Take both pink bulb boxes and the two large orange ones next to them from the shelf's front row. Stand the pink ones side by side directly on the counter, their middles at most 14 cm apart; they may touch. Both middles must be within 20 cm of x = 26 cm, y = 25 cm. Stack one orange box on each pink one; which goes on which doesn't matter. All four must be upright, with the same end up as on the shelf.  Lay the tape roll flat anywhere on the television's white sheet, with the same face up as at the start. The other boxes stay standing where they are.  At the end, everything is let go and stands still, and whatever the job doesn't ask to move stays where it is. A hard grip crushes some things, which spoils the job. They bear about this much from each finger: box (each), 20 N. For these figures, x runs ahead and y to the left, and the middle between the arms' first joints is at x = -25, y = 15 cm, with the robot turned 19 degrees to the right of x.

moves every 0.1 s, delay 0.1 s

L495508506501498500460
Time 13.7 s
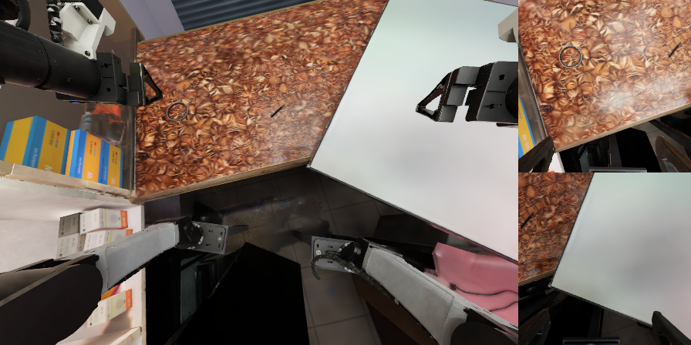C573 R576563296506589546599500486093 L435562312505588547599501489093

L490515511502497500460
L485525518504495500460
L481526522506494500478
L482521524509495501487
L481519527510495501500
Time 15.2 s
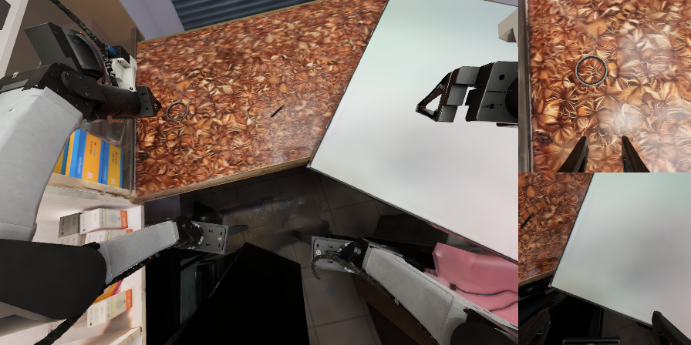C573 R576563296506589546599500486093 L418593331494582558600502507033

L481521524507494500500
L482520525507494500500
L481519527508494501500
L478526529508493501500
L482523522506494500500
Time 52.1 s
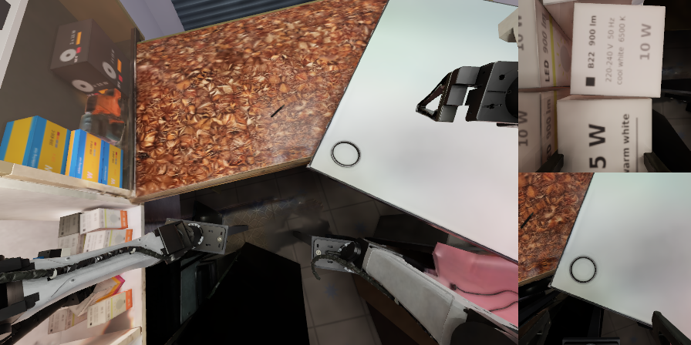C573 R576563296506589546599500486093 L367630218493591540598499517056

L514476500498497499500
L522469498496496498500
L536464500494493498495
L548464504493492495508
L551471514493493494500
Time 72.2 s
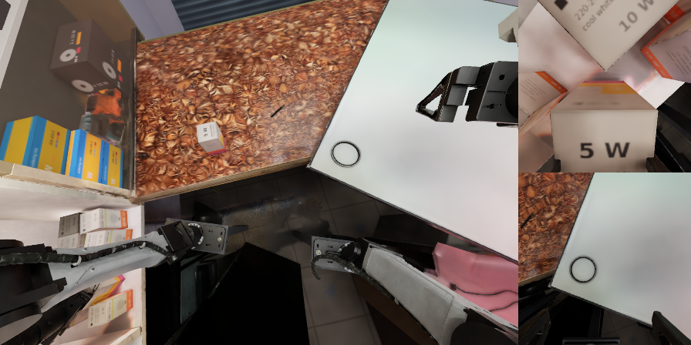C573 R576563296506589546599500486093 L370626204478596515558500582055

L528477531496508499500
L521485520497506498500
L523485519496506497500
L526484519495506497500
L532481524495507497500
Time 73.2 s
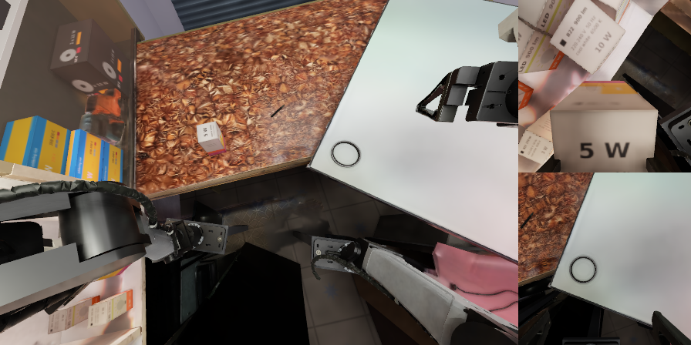C573 R576563296506589546599500486093 L388613225482598512571504570055

L519489528501506502500
L518492533503507502500
L518491540504508503500
L514490533504506504500
L512492534506505503500
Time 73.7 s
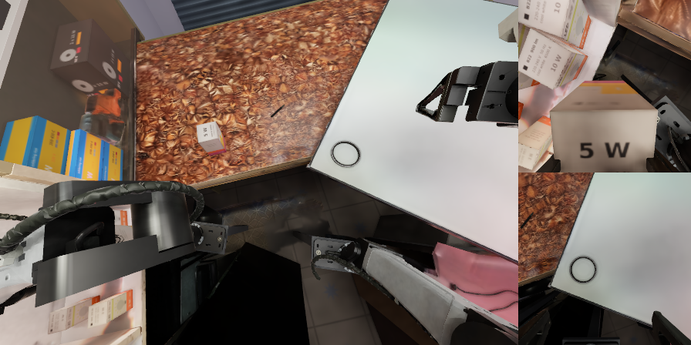C573 R576563296506589546599500486093 L395609236481597514579506562055

L511495537507505502500
L512496544508507502500
L509496533507504502500
L509497533508502500500
L509499535508502499500
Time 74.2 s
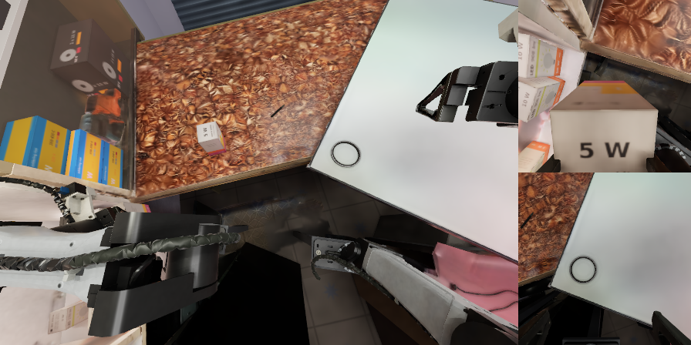C573 R576563296506589546599500486093 L401608252482596523586504550055

L509500540508505498500
L509500541507504498500
L507500542507502498500
L505500541506502498500
L505500541506500498500
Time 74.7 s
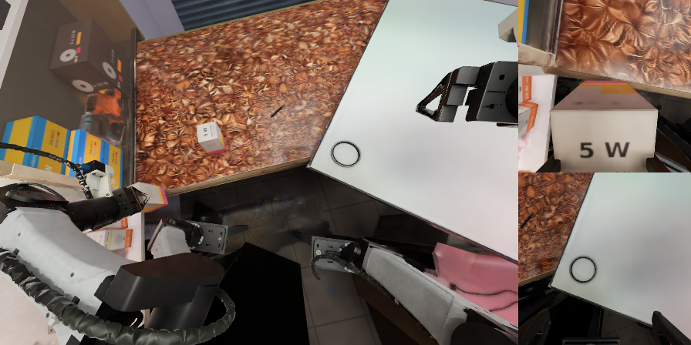C573 R576563296506589546599500486093 L408609267492595530592496538055

L505500543505500499500
L505500544504501499500
L505500545503500501500
L504498546502499503500
L504494549503500505500
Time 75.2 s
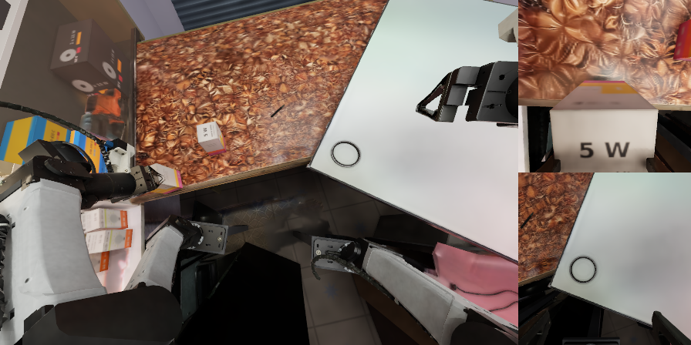C573 R576563296506589546599500486093 L415612280503595530595487529055

L497490540505498506500
L496488542505497507500
L500488545504498508500
L504489549503500508500
L503490548504499509500
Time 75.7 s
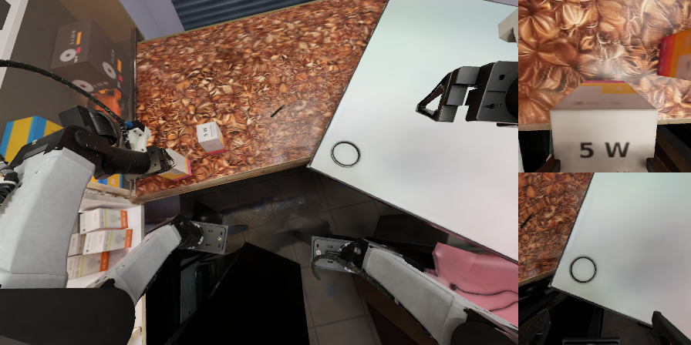C573 R576563296506589546599500486093 L422614294505597525597489523055

L501490543504498509500
L500490539504498509500
L497490532505498507500
L496492528506497507500
L496493525506498506500
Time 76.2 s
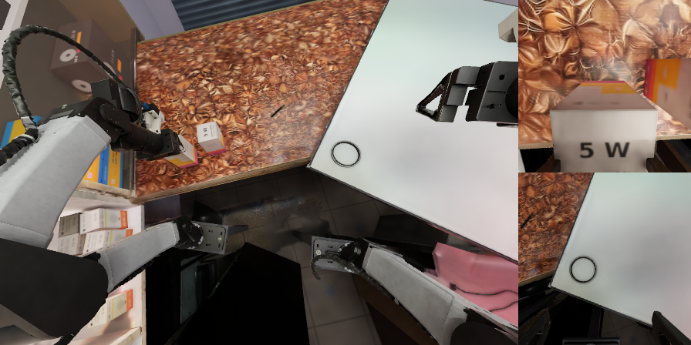C573 R576563296506589546599500486093 L426614305501598521598494520055

L497493525505499506500
L496493525506499506500
L496492524506499506500
L496494522506499505500
L496495521506499505500
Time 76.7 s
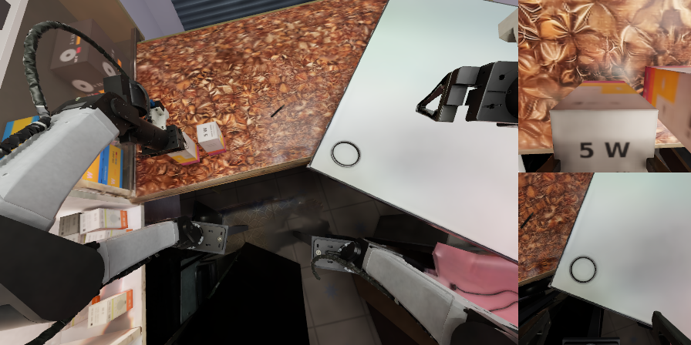C573 R576563296506589546599500486093 L427616308499598520598497519055

L495496519506498505500
L495494518507498505500
L494493516507498504500
L494493514506499504500
L494493513505499504500
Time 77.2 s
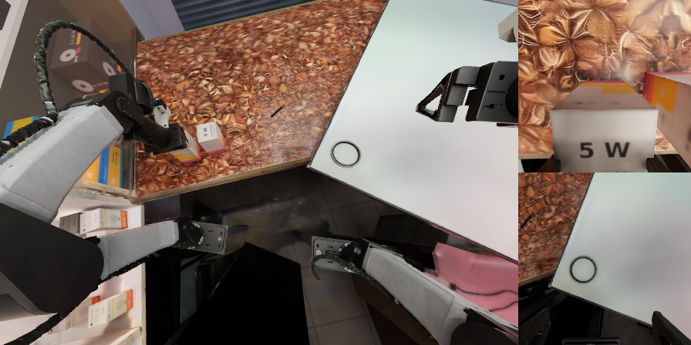C573 R576563296506589546599500486093 L427617310498598520598498520055

L494493512505499504500
L494493512505499504500
L495493512505499503500
L497494510504499502500
L498495507503500501500
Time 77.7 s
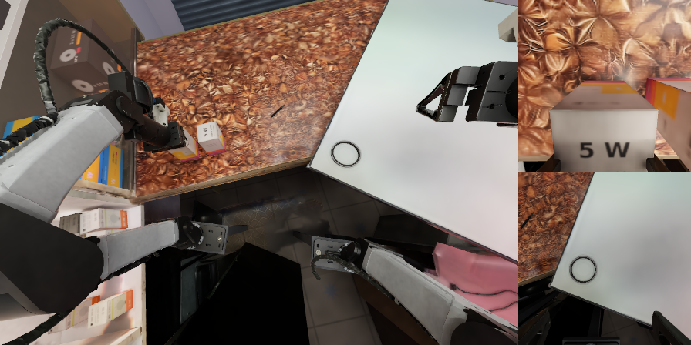C573 R576563296506589546599500486093 L426616312495597523598500520055

L500498503
hold
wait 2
L501503499
L501507499
L500509499
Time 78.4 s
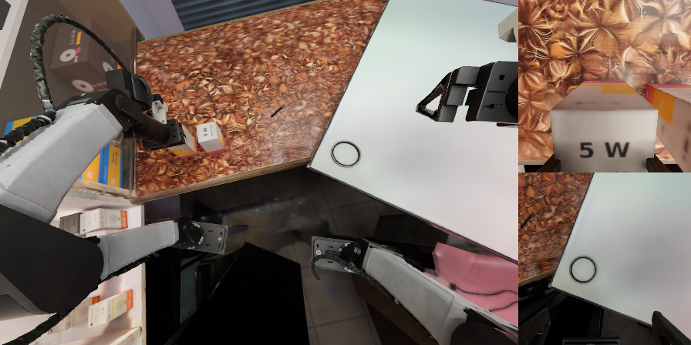C573 R576563296506589546599500486093 L426615314494597525598501521055

L500511498
L501513496
L501512494
L501510494498500500529
L501508494498500500529
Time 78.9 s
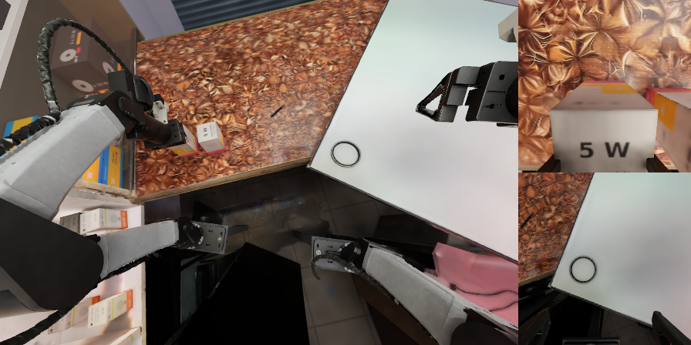C573 R576563296506589546599500486093 L426617315494596526598500520061

L501508494498500499516
L501508493
L501508493
L501506494
L502494492500501498500
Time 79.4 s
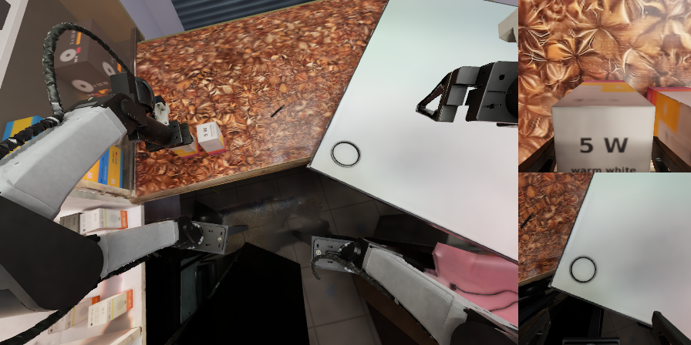C573 R576563296506589546599500486093 L426618314494596526598501520084

L502484488502502497500
L503479475505505495500
L503476463509507493500
L504482463508508493500
L502487462507509493495
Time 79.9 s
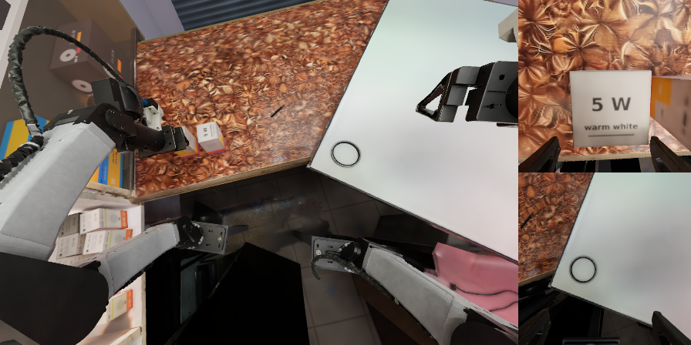C573 R576563296506589546599500486093 L425613307497594533598496519084

L499491462507510494495
L497493459508509494495
L493491460509509497500
L489490464509509499500
L492493473506509500500
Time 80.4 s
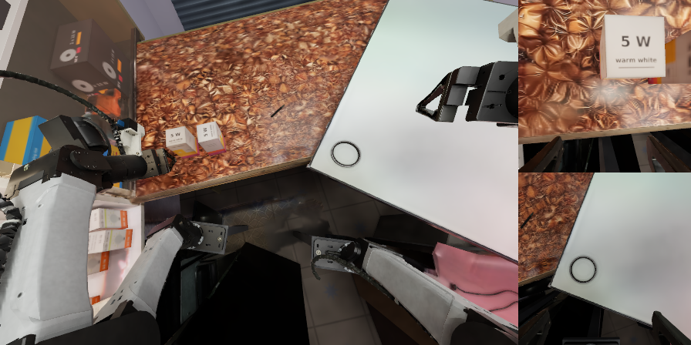C573 R576563296506589546599500486093 L420609292501590543598490517077

L490494475506509501500
L487493476506508503500
L488493480506506503500
L487492481506507505500
L485490481507507506500
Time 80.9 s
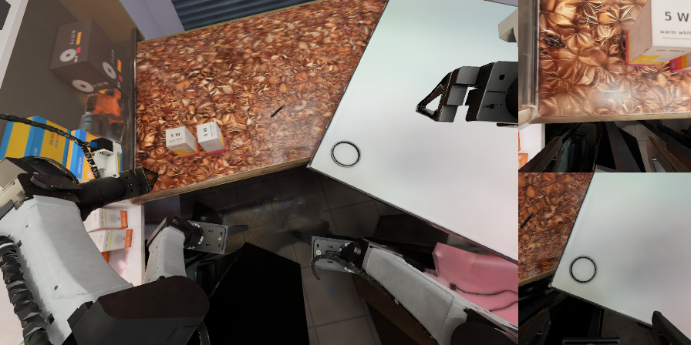C573 R576563296506589546599500486093 L410607281497588547598493519077

L484489483507505506500
L483487481507505507500
L482485480508505508500
L483485482508504507500
L486486480508504507500
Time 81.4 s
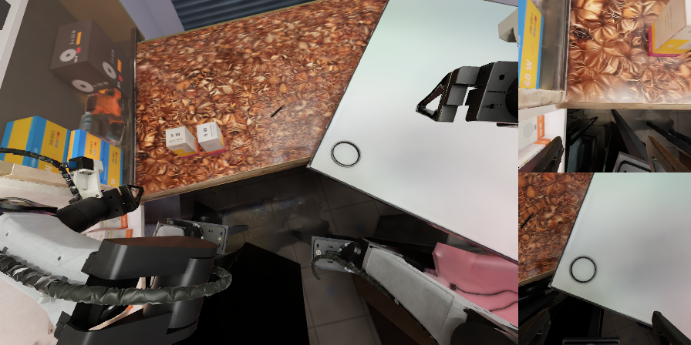C573 R576563296506589546599500486093 L400606270488585550597500524077

L488486478508504507500
L489487480508503506500
L488490480509504507500
L486494479510504506500
L485495478510502506500
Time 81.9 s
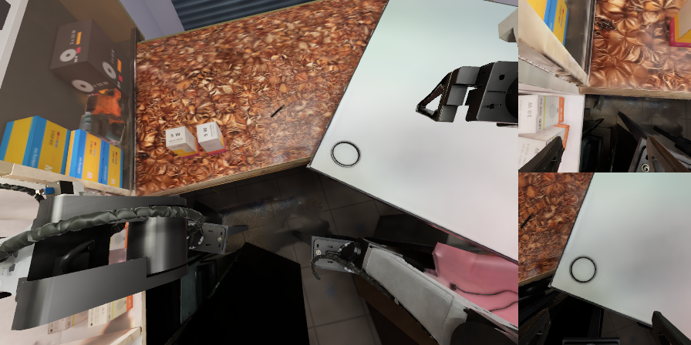C573 R576563296506589546599500486093 L393606258482583553596502528077

L478498484510503507500
L472501489510503508500
L466504490511501508500
L459506493510500507500
L455506497509499507500
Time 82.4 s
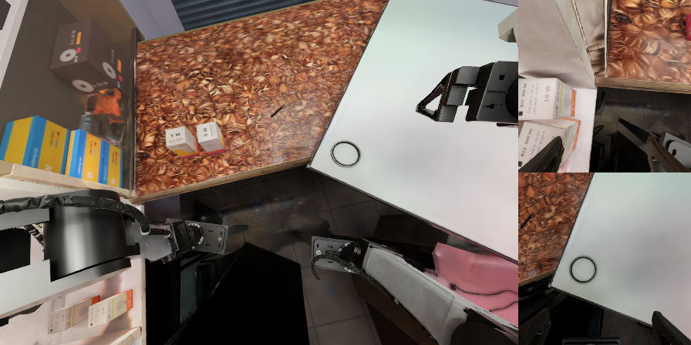C573 R576563296506589546599500486093 L385612249481578560595500530077

L458503500507499507500
L461501503506499505500
L465498505506499504500
L468497506506499502500
L476496506506498502500
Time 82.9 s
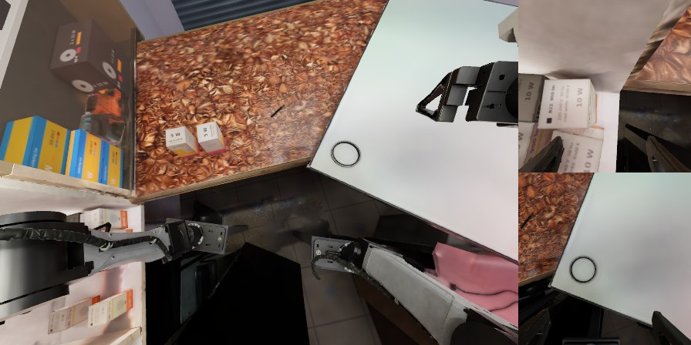C573 R576563296506589546599500486093 L373617247479575562595501530077

L481495506506498501500
L484495506505499501500
L484495506505499500500
L485495506505499500500
L487494506505499500500
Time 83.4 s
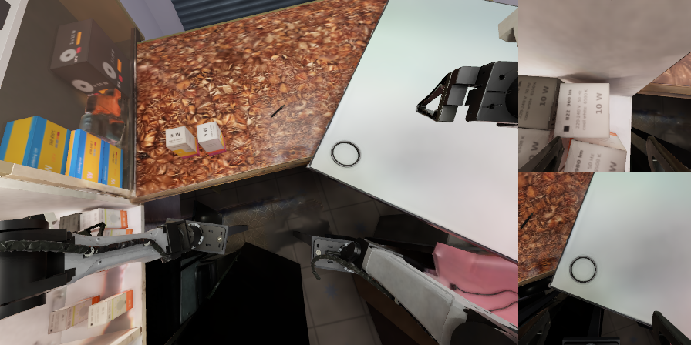C573 R576563296506589546599500486093 L366619247478575563595501531077

L489495506505500500500
L489495505505500500500
L490496505505500501500
L492494505505500501500
L494492506505500501500
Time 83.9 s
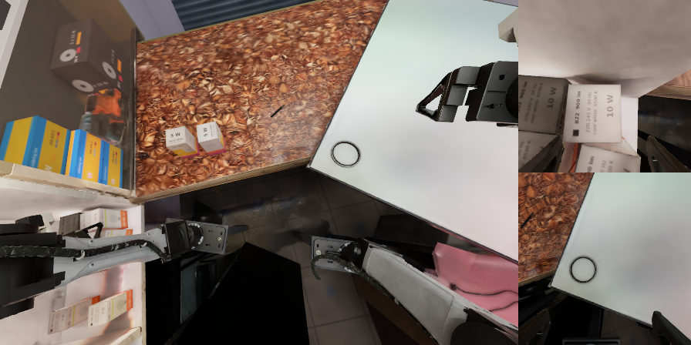C573 R576563296506589546599500486093 L362621247478575563595501532077

L496492506505500501500
L496492506505500501500
L497492506505500500500
L497492507505500500500
L498493506505500500500
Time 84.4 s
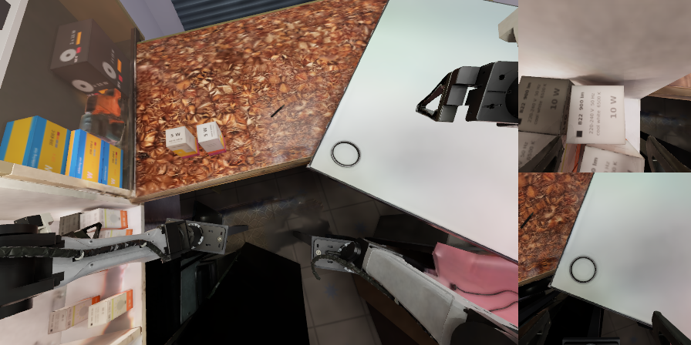C573 R576563296506589546599500486093 L361620247477574563595501532077

L500495505504500499500
L502497503
L502499501
hold
hold
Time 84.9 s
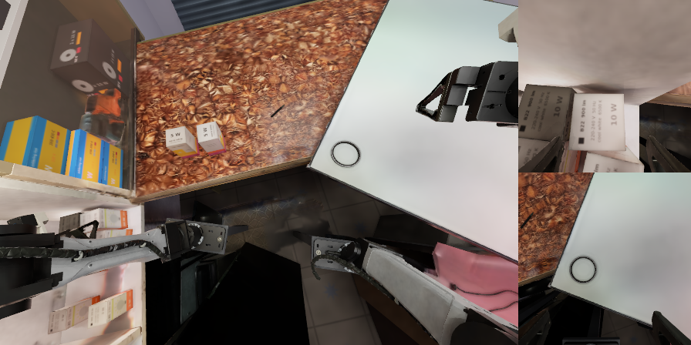C573 R576563296506589546599500486093 L361619249478572566595500532077

hold
hold
hold
L501501497497502500500
L503502495495503499500
L504503492492504499500
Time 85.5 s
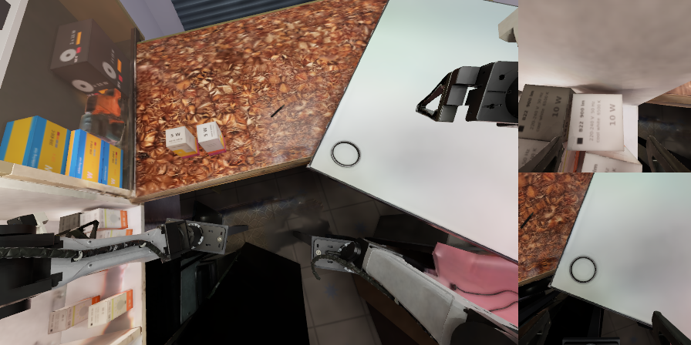C573 R576563296506589546599500486093 L361618249478571566595499532077

L506505490490505498500
L507506489489506498500
L508507488488506497500
L509507488488507497500
L509508488488507497500
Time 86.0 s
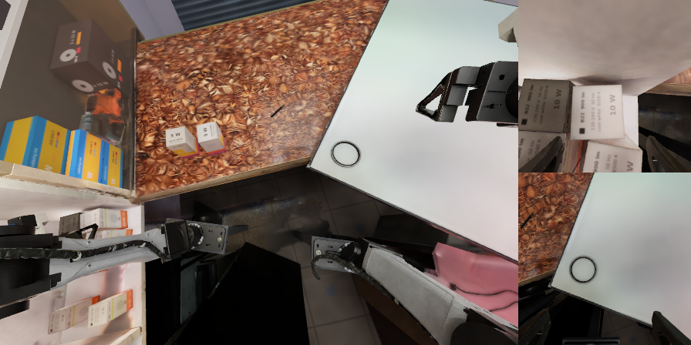C573 R576563296506589546599500486093 L362618246482577561596500528077

L509507489488507497500
L509507489488507497500
L509507489487507497500
L509507488487507497500
L509507488488507497500
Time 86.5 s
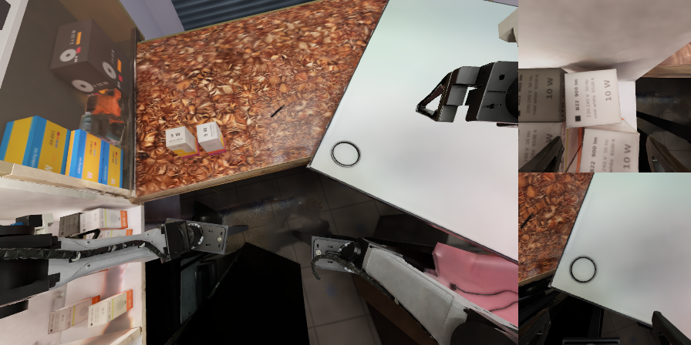C573 R576563296506589546599500486093 L363619243488584554598500522077

L509506487488507497500
L509506487488506497500
L509507488489506497500
L507509491491505498500
L505510493493504498500
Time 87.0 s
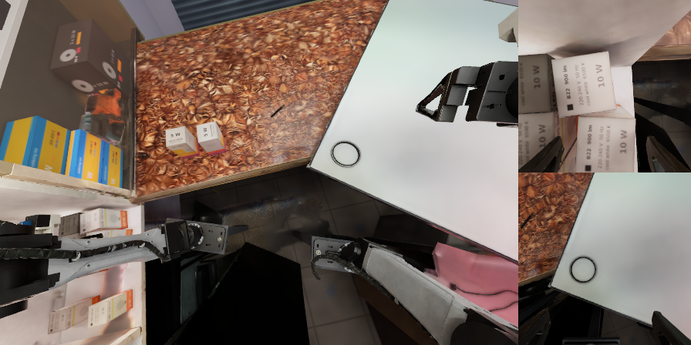C573 R576563296506589546599500486093 L365621240492589546599500517077

L504510495495503499500
L504509495495503499500
L504507496496503500500
L504506496496502500500
L503506496496502500500
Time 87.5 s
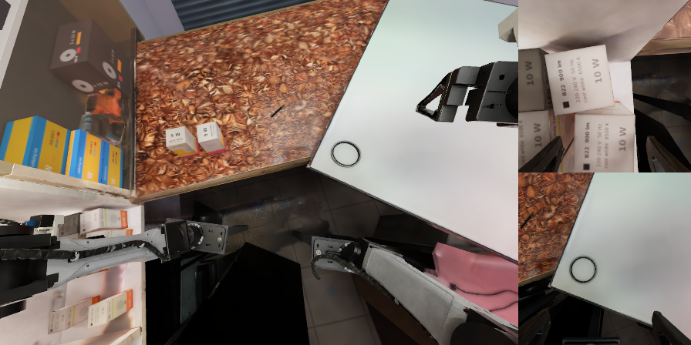C573 R576563296506589546599500486093 L366622239494590544599499515077

L503506497496502499500
L503505497497502500500
L503504498
L502502499
hold
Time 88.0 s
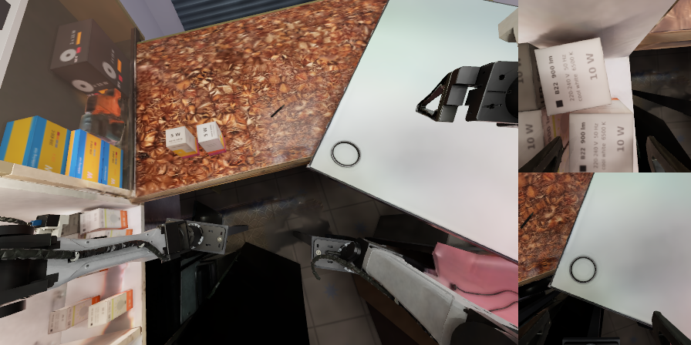C573 R576563296506589546599500486093 L367623239495591541599499513077

L499498499
L499498500
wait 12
L498499500
L497500499
L498501499
L498503500
L498504500
L498506500
L499507500
L500509501
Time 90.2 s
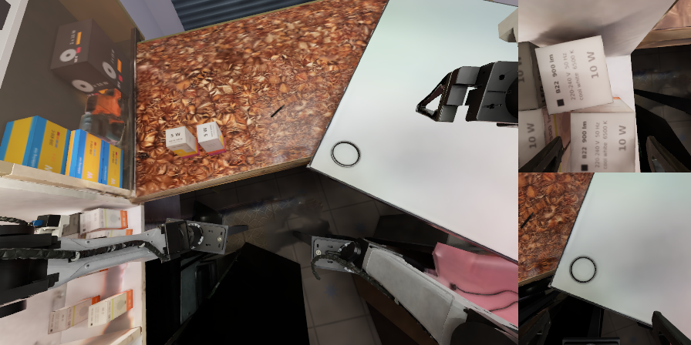C573 R576563296506589546599500486093 L366623238494591540599500513077

L501510501
L502511501
L503511501501500497500
L503510501501500497500
L504510501501500497500
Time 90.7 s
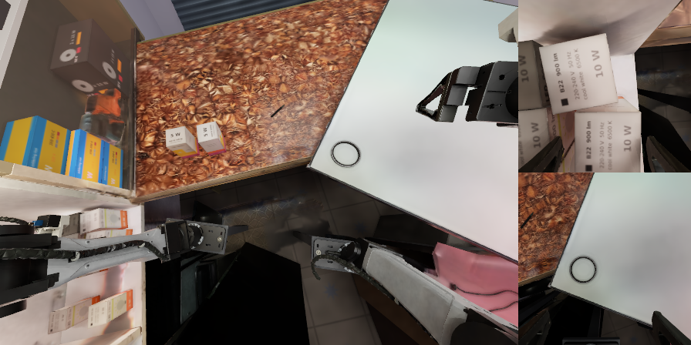C573 R576563296506589546599500486093 L365624238493591540599503513077

L504510501501500497500
L504510502501500496500
L504508502501500497500
L502506501
L501502500
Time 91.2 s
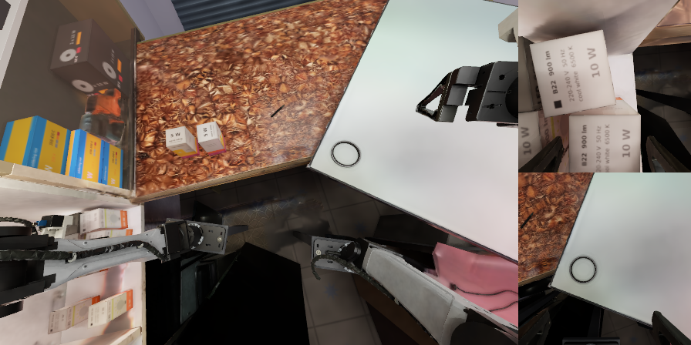C573 R576563296506589546599500486093 L366626238495591540599500513077

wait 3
L500503500
L500506500
L500509501
L501510501
L499507500500500500495
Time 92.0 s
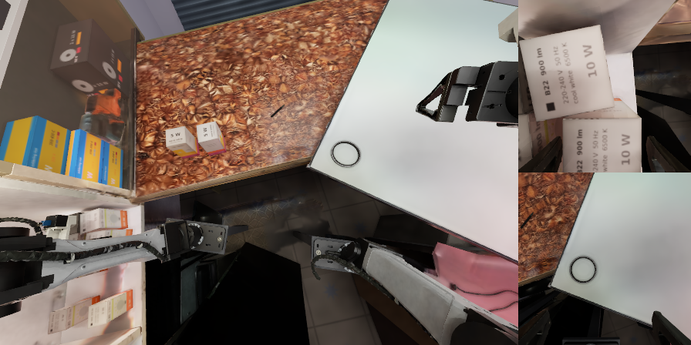C573 R576563296506589546599500486093 L366628238495591541599500513077

L497503500500500500495
L497501500500500500495
L498499500500500500495
L497498500500500501495
L497498500500500501495
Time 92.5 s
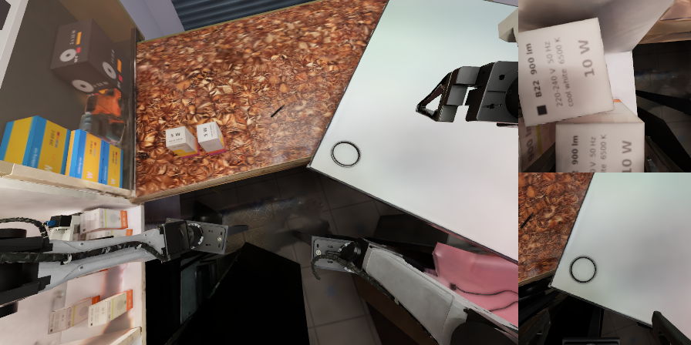C573 R576563296506589546599500486093 L367630239496591541599499513070

L497498500500500501495
L498498500500500501495
L498498500500500501495
L498498500500500501495
L499498500500500500495
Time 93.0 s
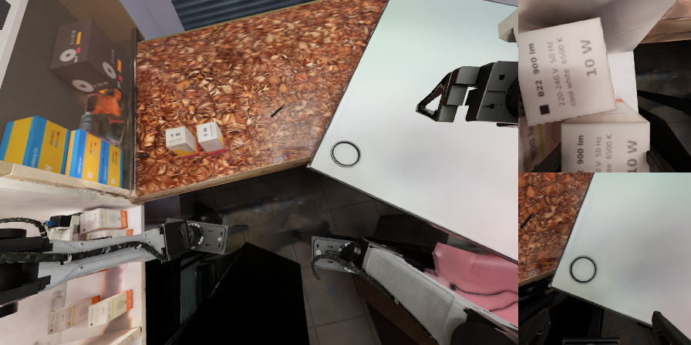C573 R576563296506589546599500486093 L366630238496591541599499513060

L499498500500500500495
L499499500500500500495
hold
hold
hold
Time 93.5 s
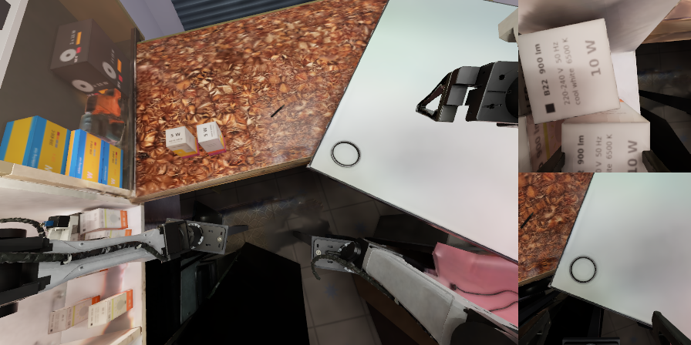C573 R576563296506589546599500486093 L365629238495591541599500513055

hold
L504492500
L507484499500500500500
L520474498499499502500
L531466497498499505500
L541465502498498507495
L547471507498499505508
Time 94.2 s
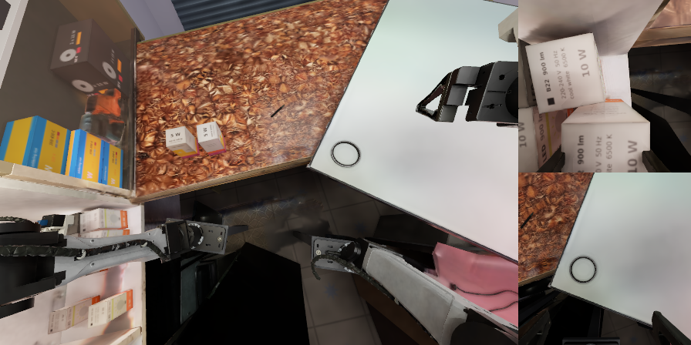C573 R576563296506589546599500486093 L370622238491591539599503514055

L547479511498499503500
L541481517498499502500
L536481522498498503500
L534481526498497502500
L526488520499497500500
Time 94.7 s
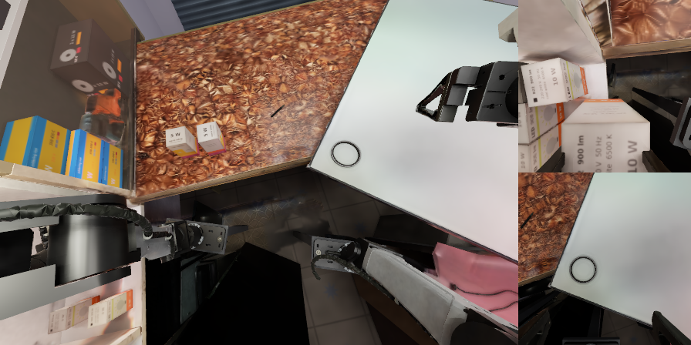C573 R576563296506589546599500486093 L384611245483591537598513514055

L525490520500496500500
L526492522500495500500
L529489528500496502500
L522491519500495502500
L522495517502495501500
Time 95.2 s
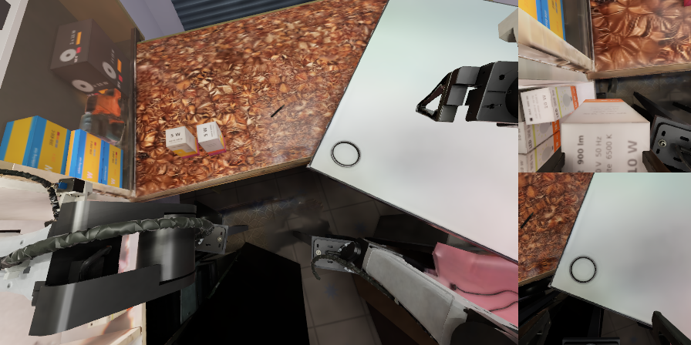C573 R576563296506589546599500486093 L394604256479590538598518513055

L525498518504495501500
L530497524505497503500
L532494526507498504500
L530494525508497503500
L521498518507495500500
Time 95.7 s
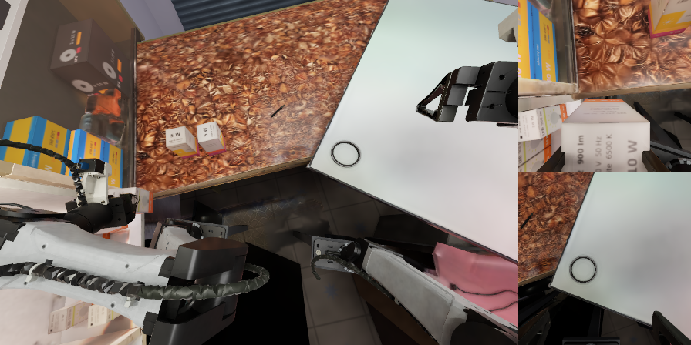C573 R576563296506589546599500486093 L405601266476586545597521511055

L516498518506495498500
L513494521506495497500
L513488528506497497500
L509483532506495496500
L498482525505492499500
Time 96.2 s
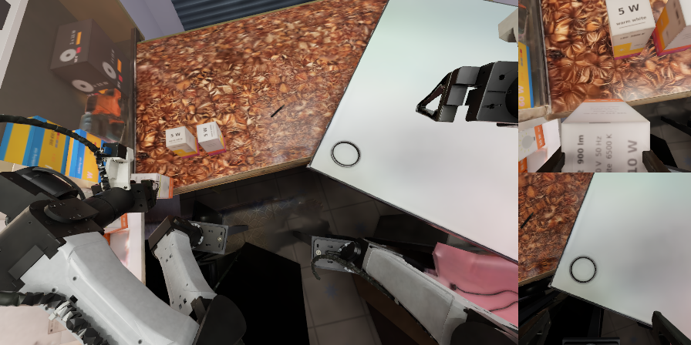C573 R576563296506589546599500486093 L420600276488584552599512503055

L494477530505490499500
L495475534504491498500
L501472541505494498500
L503472544505493498500
L505474544504492499500
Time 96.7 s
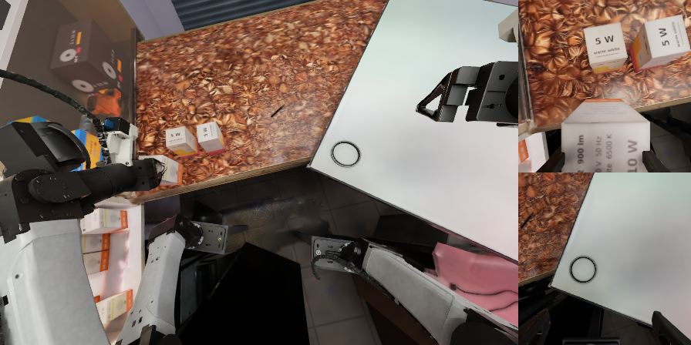C573 R576563296506589546599500486093 L426595285497587550600502502055

L507473545504491499500
L501478535505491501500
L503480535506490502500
L508481535505490503500
L515477542504491503500
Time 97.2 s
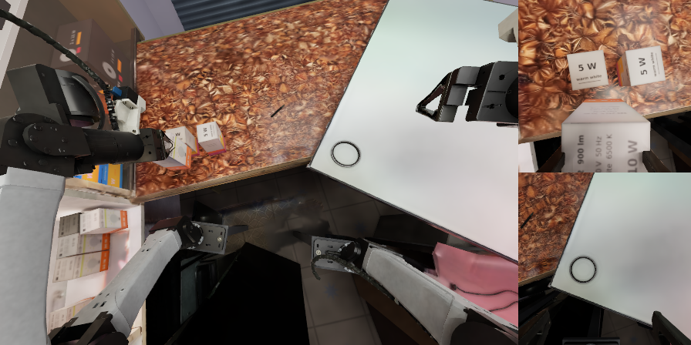C573 R576563296506589546599500486093 L433590299503590544600495504055

L507481535505490503500
L506484533505488504500
L510486532504488505500
L513484534504490505500
L512488534503490504500
